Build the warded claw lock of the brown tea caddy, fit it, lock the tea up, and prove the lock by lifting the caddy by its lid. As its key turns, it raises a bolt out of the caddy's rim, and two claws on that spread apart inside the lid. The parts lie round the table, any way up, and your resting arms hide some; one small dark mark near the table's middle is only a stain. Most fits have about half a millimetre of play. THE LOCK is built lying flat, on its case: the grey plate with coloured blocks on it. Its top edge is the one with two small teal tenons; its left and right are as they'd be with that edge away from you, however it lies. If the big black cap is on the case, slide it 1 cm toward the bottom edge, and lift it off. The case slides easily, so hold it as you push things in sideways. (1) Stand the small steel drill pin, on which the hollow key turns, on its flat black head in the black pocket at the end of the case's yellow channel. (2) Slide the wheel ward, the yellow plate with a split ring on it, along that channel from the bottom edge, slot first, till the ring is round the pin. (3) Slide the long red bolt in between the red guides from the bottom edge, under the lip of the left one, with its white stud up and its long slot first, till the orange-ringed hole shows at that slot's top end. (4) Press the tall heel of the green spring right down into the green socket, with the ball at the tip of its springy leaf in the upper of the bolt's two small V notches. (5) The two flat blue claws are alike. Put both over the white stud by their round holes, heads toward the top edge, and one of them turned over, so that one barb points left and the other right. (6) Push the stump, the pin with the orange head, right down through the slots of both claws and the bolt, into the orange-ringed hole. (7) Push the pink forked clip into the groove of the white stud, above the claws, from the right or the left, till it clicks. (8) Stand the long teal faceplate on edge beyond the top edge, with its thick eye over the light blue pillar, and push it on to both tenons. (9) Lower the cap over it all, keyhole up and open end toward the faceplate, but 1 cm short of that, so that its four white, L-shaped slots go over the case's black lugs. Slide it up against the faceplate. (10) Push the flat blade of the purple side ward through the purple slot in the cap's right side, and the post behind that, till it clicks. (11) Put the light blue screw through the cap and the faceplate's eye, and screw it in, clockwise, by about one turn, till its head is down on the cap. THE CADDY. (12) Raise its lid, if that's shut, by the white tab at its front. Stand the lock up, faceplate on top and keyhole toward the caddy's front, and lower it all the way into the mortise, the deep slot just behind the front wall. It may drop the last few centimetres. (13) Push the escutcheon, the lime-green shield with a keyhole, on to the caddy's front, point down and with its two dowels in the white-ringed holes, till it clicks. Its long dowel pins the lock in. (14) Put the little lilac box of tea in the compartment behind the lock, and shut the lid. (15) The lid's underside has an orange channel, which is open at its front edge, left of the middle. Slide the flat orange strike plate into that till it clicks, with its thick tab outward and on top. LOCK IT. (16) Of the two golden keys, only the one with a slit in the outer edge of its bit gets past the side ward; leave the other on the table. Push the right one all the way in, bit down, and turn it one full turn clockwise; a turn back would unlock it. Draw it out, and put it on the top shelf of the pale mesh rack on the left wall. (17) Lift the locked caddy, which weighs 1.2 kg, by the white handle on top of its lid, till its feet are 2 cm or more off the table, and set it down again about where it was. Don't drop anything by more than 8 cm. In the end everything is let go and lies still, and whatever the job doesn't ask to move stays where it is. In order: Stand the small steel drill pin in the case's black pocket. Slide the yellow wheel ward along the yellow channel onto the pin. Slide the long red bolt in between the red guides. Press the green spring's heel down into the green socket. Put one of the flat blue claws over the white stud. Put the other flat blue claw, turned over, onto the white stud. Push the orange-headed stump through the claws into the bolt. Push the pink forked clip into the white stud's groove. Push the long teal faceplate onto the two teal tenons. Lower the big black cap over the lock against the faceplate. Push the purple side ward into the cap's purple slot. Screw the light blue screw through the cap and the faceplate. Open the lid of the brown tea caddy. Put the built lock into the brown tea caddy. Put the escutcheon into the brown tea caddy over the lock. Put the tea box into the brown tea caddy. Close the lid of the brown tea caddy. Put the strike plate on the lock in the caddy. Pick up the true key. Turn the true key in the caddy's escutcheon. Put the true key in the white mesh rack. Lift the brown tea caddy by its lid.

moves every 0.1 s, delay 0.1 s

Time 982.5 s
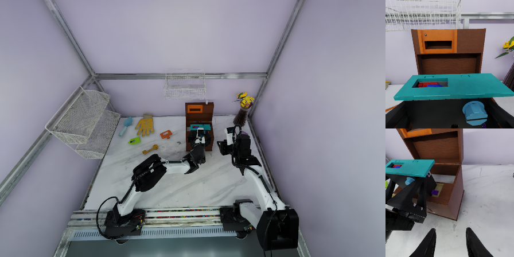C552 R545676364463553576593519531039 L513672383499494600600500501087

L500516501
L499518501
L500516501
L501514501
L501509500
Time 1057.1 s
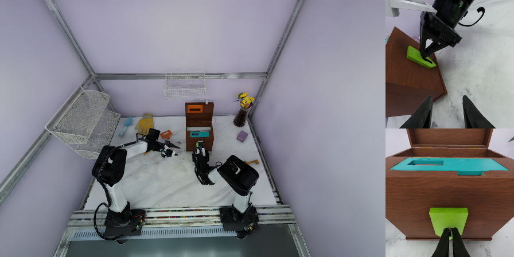C552 R515703370499528596600497502003 L481701361589546501471556422040

R549494448495513502500
R569494454492519501500
R586501468488524500540
R595509477483526498540
R596518493480526498540
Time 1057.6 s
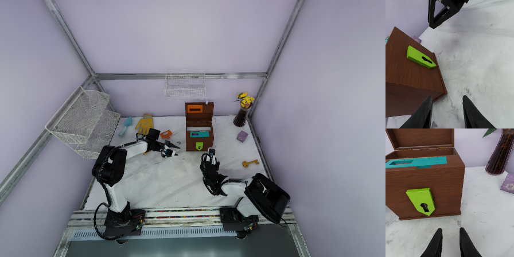C552 R533697355510534594599502488032 L481701361589546501471556422040

R590524503477522499538
R576523519477517501529
R562513533481514505511
R549508545484510507500
R544507551486509508500
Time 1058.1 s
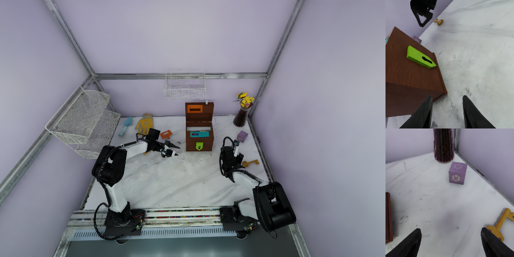C552 R570701365541554574588498453080 L481701361589546501471556422040

R541506555488509508500
R539505556489509508500
R533505554490509508500
R529505550491509508500
R518507534492507506500
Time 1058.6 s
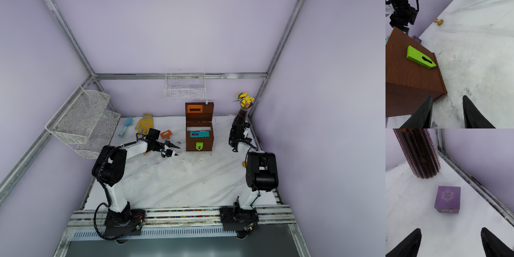C552 R589701393545566560580500440080 L481701361589546501471556422040

R511508519493505505500
R503509502493503504500
R499507495495502503500
R498505493496502502500
R498504494497502501500
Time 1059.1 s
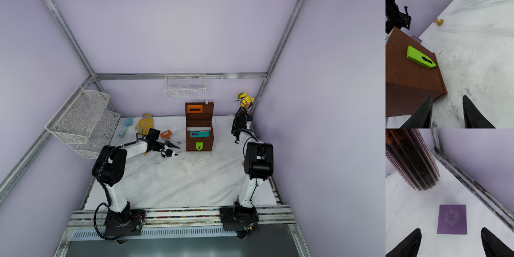C552 R593702402545571555578500437080 L481701361589546501471556422040

R498503495
R498502496
R499501497
R499500498
hold
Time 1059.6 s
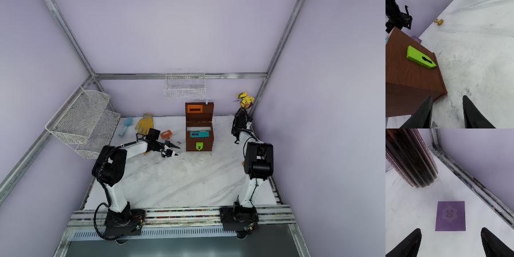C552 R593703400544573553577500436080 L481701361589546501471556422040

hold
R502498500
R502498500
R501498500
hold
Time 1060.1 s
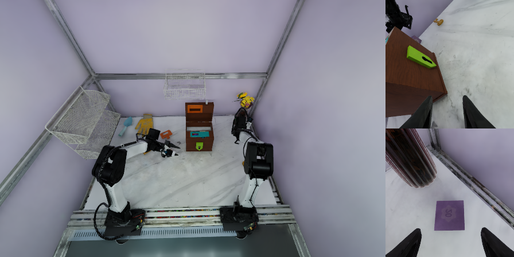C552 R593703400545573552576499435080 L481701361589546501471556422040

hold
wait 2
R502509504
R504518507501501499500
R504518507
R504521507
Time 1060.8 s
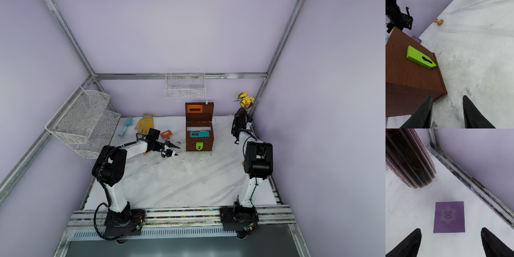C552 R594705401546573551576499435080 L481701361589546501471556422040

R504518507501502500500
R505517507
R504515505
R504510506
R503507507
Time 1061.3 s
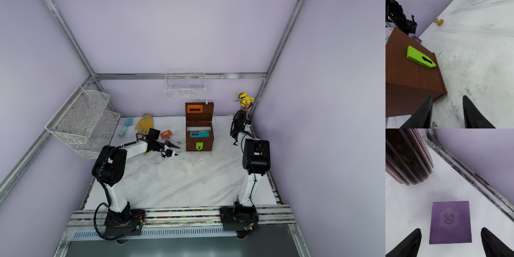C552 R594712402546573550575497434080 L481701361589546501471556422040

R504507507
R505509507
R504506506
R505505506
R506505506
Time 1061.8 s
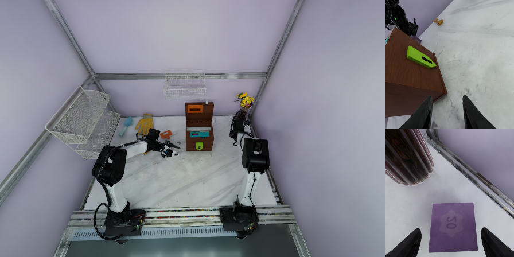C552 R595715404546573550575497434080 L481701361589546501471556422040

R506504505
R505504504
R504502503501500500495
R503502503501500500495
R503502503501500500490
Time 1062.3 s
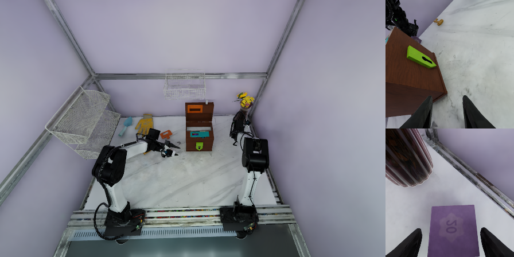C552 R595716404547573550575498434077 L481701361589546501471556422040

R503503502501500500490
R502502502501500500490
R501501501501499500490
R499501501500499500490
R499501500500499500490
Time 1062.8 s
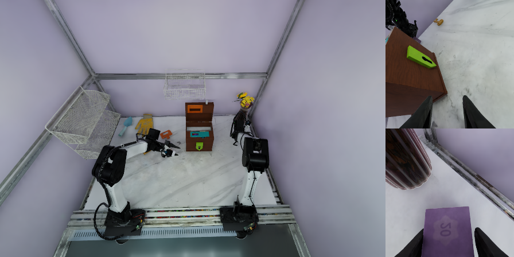C552 R596716405547572551574498433061 L481701361589546501471556422040

R499502499500499500490
R499501499500499500490
R499502499499499500495
R499503498499499501495
R499503498499500501495
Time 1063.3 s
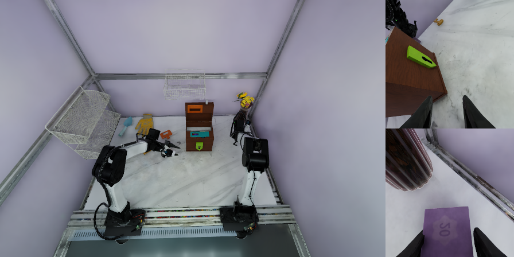C552 R596716405547571552575499434060 L481701361589546501471556422040

R499502498499500501505
R499502498
R499502497
R500502497
R500502498
R500501498
R500501498
R500501498
R500501498
R500501498
R500501498
R500501498
R500501498
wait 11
R500497499
R500494499
R498476498
R497458498
R484438492501496499500
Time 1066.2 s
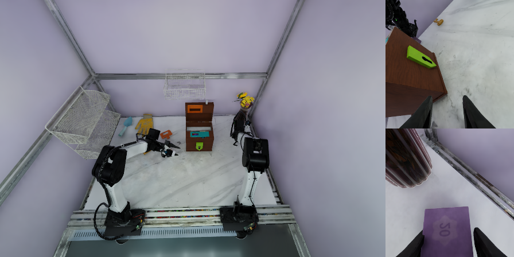C552 R596716403546574549575497434060 L481701361589546501471556422040

R472418492506492499500
R459406491509489499500
R447407491509485499500
R441418489507484499500
R440425489505483499500
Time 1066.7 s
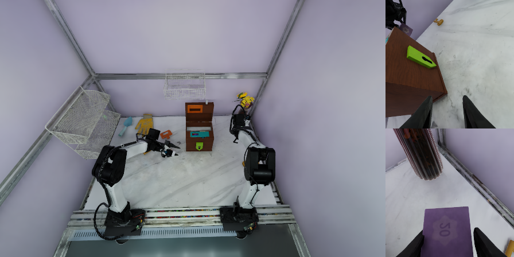C552 R584692395541575552581497441060 L481701361589546501471556422040

R438428491505482499500
R436427492506482499500
R430432496507481500500
R427437499507480500500
R423448505506479500500
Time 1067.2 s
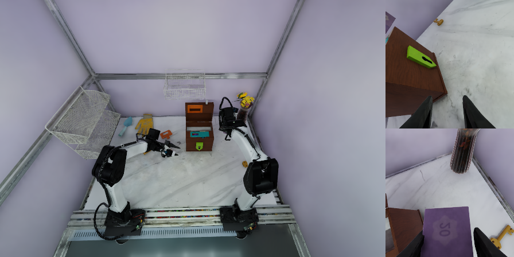C552 R555669389526575561593497464060 L481701361589546501471556422040

R421457511506479500500
R418475521505478500500
R417491528504478500500
R426507532504480500500
R435512535505482501500
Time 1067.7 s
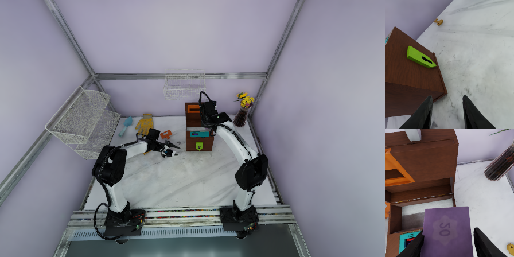C552 R528663392510575565599497488060 L481701361589546501471556422040

R457509529507488502500
R472501525510493504500
R481490520512495505500
R484487517512496504500
R486482515512497504500
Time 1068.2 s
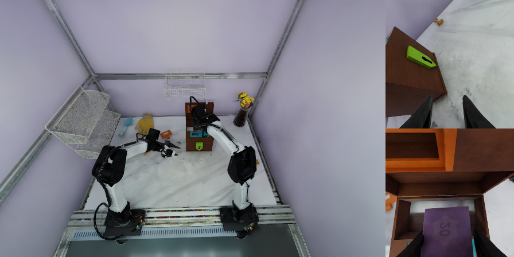C552 R518674396505578562600495499060 L481701361589546501471556422040

R486480514511497504500
R487480513510497504500
R487480512510497504500
R487480512510497504500
R487480512510497504500
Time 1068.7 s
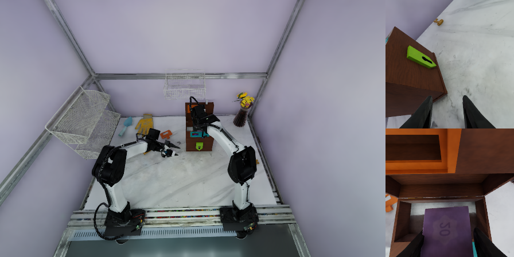C552 R517674396504577563600496499060 L481701361589546501471556422040

R488481511509498504500
R491483509508498503500
R494486507506499502500
R497489505504500502500
R499491502
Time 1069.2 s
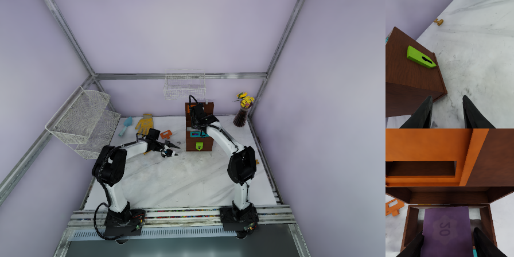C552 R514672399501573568600498501060 L481701361589546501471556422040

R500493501
R500494500
R500494500
R501495500
R501496500
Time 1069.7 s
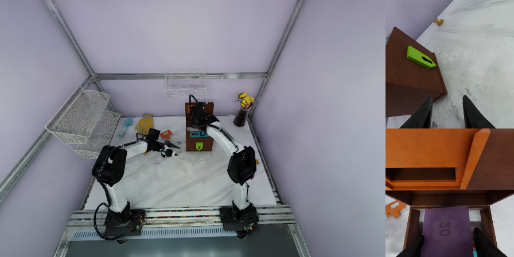C552 R514670400500572569600499501060 L481701361589546501471556422040

R501498499
hold
hold
hold
hold
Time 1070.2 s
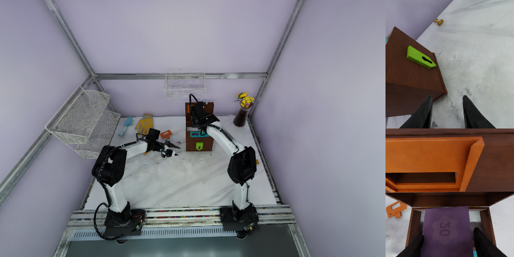C552 R514669400500572570600499501060 L481701361589546501471556422040

R501502499
R501502499
R501502499
R501502499
R501504499
R500507499
R500511499
R500516500
R499521500
R498523502
R498524502
R498522503
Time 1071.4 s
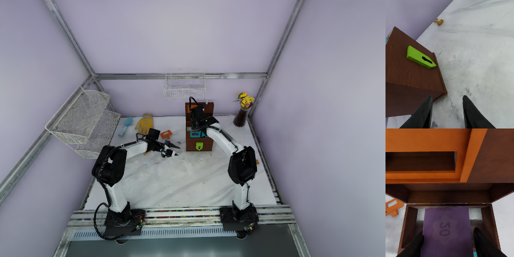C552 R514674399500573569600499501060 L481701361589546501471556422040

R498518503
R498521502
R498520502
R498521502
R498519502
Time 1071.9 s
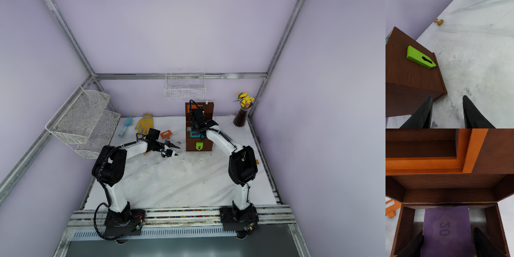C552 R514679399500572570600499501060 L481701361589546501471556422040

R498519502
R498519502
R498518501
R499517501
R499517501
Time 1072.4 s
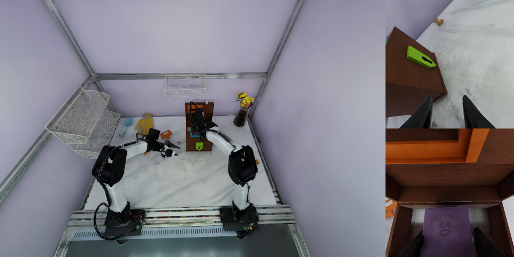C552 R514682399500572570600499501060 L481701361589546501471556422040

R499515501
R499514501
R499512501
R499512501
R499513501
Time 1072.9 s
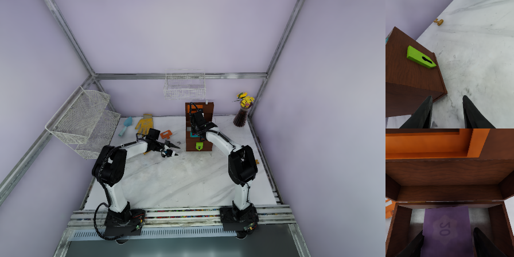C552 R514682399500571570600500501060 L481701361589546501471556422040

R499513501
R499512501
R499509501
R499507501
R499508501
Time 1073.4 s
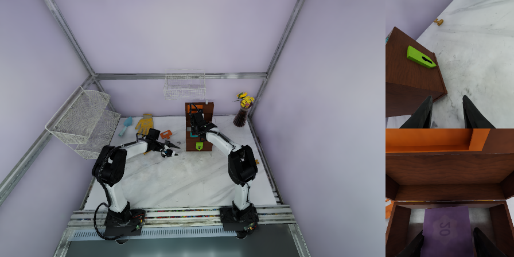C552 R514683399500571570600500501060 L481701361589546501471556422040

R499508500
R500508500
R500506500
R500503500
hold
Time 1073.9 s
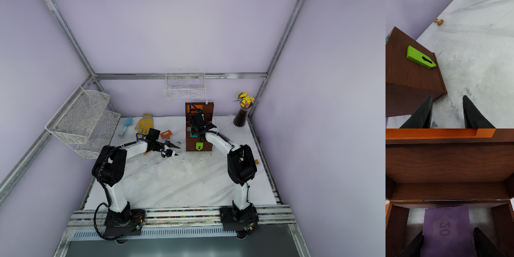C552 R514685399500572570600499501060 L481701361589546501471556422040

hold
hold
R500499500500500500516
R500499500500500500516
R500499500500500500511
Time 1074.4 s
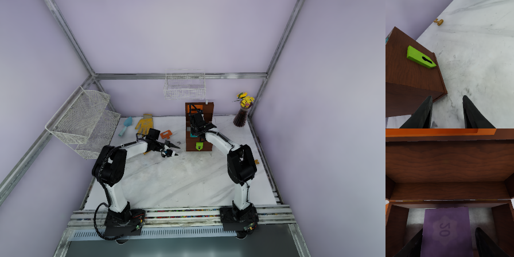C552 R514685399500572570600499501069 L481701361589546501471556422040

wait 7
R500496499
R500492498
R500483495
R500473492
R500461484
R502451477
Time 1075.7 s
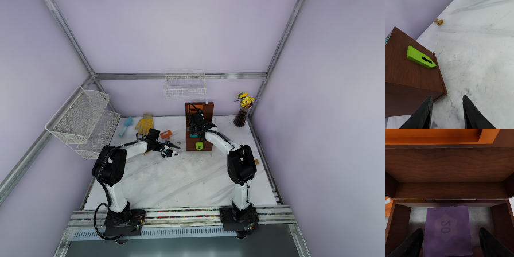C552 R513683398500573568600499502075 L481701361589546501471556422040

R509434479504501501500
R516418486507502501500
R524410504512502501495
R529412515514502500495
R536426525516502497490
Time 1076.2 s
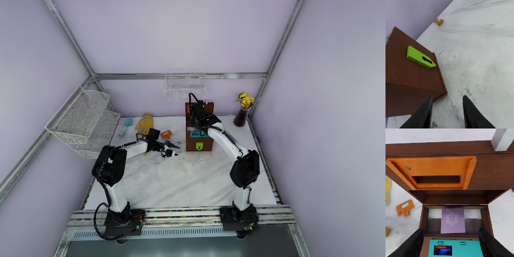C552 R513659397496567574600503503072 L481701361589546501471556422040

R538439531517502496490
R529466528513501494490
R519482526511500494490
R509491518507499496490
R505492512506499497490
